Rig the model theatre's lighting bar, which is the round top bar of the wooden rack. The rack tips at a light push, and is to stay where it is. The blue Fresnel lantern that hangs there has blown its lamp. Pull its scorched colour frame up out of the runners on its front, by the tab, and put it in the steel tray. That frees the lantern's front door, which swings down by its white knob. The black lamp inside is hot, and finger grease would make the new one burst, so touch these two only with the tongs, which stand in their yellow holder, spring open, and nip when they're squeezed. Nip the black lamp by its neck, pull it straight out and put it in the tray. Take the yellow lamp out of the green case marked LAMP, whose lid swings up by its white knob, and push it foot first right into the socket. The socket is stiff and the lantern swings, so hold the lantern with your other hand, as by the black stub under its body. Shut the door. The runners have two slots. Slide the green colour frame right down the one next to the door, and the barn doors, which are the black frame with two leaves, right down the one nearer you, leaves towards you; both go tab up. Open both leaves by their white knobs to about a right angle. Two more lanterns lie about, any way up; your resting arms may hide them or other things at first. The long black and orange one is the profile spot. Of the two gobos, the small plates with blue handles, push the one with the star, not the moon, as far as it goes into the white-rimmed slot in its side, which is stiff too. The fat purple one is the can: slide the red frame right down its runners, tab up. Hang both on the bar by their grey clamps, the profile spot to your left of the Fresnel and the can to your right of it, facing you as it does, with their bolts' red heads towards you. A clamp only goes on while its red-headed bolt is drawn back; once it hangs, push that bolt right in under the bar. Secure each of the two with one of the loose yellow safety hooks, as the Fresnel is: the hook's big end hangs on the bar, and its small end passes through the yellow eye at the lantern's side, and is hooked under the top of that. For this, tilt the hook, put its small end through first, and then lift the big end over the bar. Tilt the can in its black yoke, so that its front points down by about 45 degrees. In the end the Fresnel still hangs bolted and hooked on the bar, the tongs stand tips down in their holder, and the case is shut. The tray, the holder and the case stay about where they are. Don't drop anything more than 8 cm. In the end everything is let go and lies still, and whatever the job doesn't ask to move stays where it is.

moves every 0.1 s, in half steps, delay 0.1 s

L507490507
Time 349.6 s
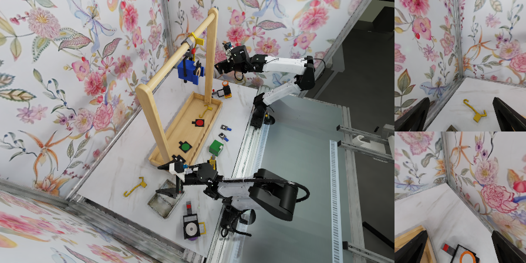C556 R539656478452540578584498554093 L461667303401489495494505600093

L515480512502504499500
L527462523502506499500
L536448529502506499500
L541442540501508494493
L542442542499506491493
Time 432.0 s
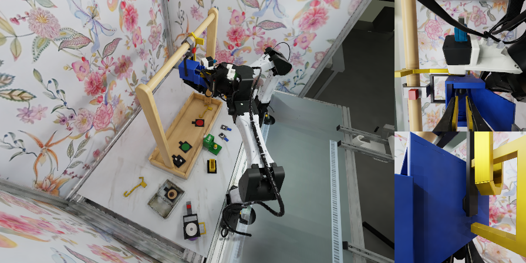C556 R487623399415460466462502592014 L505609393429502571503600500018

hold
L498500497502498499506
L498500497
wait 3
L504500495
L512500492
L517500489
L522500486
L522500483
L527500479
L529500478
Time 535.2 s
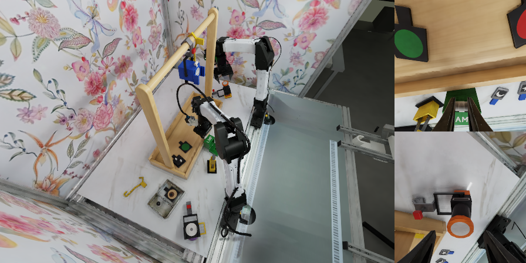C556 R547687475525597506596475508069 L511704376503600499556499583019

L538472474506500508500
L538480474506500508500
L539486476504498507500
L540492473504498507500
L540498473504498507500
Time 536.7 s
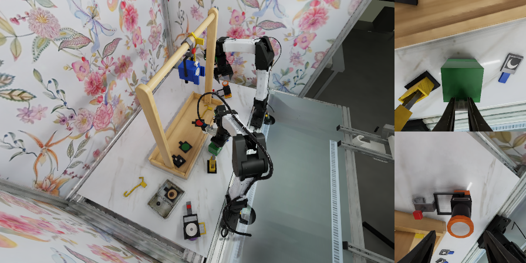C556 R547687475525597506596475508069 L530705363494600504557500582019

L489498509510496515500
L491496508510496515500
L494500506510496515500
L494500506509498513500
L493500507507498510500
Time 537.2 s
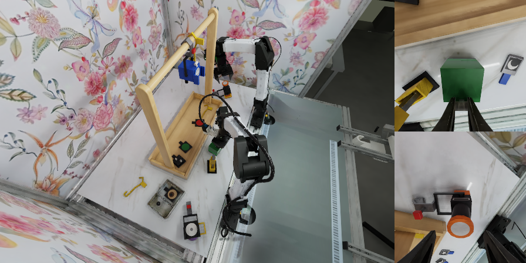C556 R547687475525597506596475508069 L530706362490599507557499582019

L493500507506498508500
L494500506504498507500
L493500507504498507500
L493500507503498508500
L494500506504498507500
L493500507504498507500
L493500507503498508500
L493500507503498508524
L493500507503498508524
L494500506503500508515
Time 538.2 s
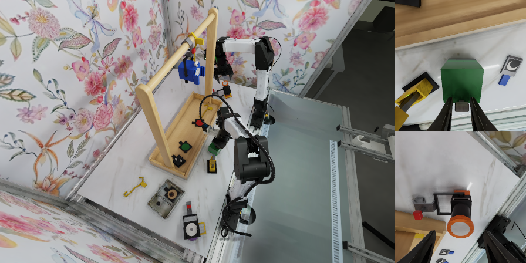C556 R547687475525597506596475508069 L530706363489599509556499583041

L497500502
hold
hold
L498476501
L498454501
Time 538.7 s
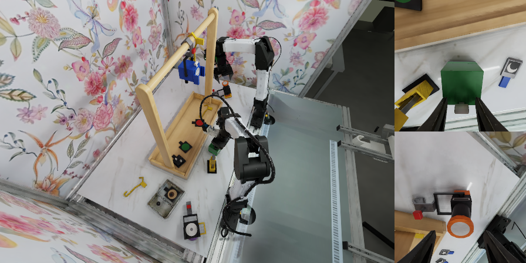C556 R547687475525597506596475508069 L529706363487599509557500582042

L496436505
L494422506
L483432504
L474446501500500500500
L449470503496504498500
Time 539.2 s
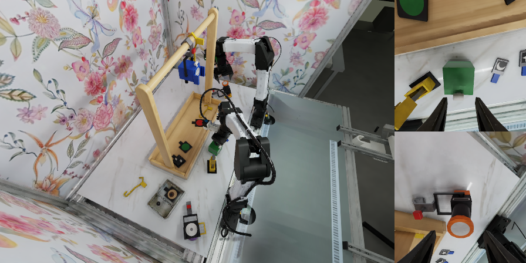C556 R547687475525597506596475508069 L528697365486599510557499582042

L426486508493506497500
L415504513492508496500
L418514518491512494500
L421512519493516493500
L447502518497514492500
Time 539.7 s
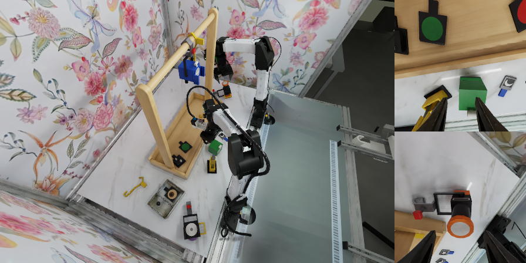C556 R547687475525597506596475508069 L511698367487599505556503583042

L446502517497514492500
L442506517497514492500
L424510519496514491500
L441510513497512492500
L445510511498514489495
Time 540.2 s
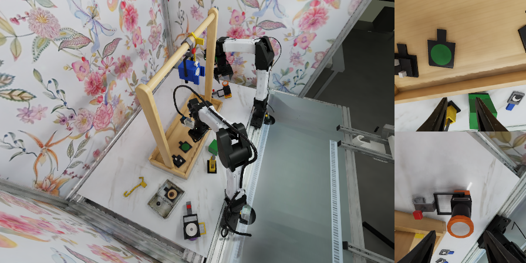C556 R547687475525597506596475508069 L497701370490599503560504580042

L442510510498514489495
L432512517499514488500
L432516509498512487500
L446514505498512487500
L462510504499514488500
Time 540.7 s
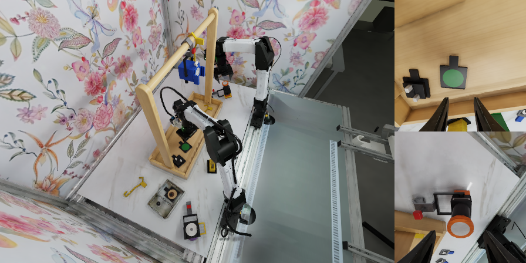C556 R547687475525597506596475508069 L484705372495600501564502577038

L478504503499512491500
L484506501499510491500
L484508501501508490500
L482510502502506492500
L484510498502504492500
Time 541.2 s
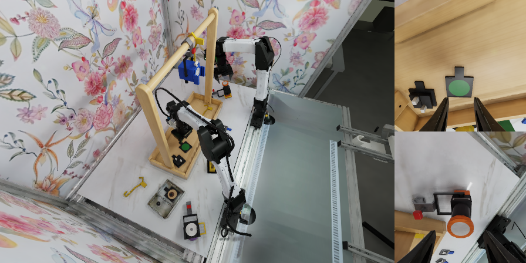C556 R547687475525597506596475508069 L480707372498600500567501574038

L491510501501504494500
L495510503502502496500
L496514505
L496516505
L498516504
